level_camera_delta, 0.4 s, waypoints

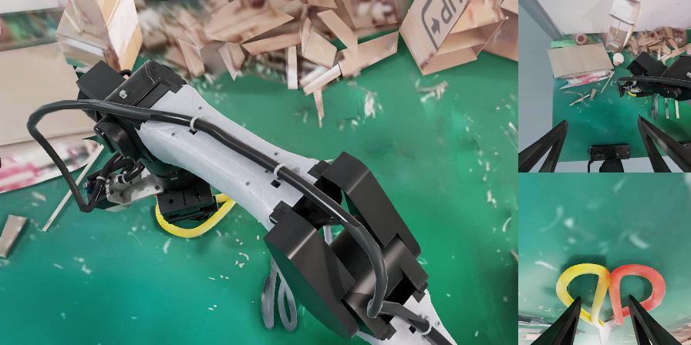R -83 788 281, 12 99 2, -24 1 97, 60. L -268 489 198, -2 87 49, 100 -1 7, 92. Camera 803, 0 93 37, 100 0 0

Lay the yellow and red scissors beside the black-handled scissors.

R501498501500501501499 L500500500500500500500
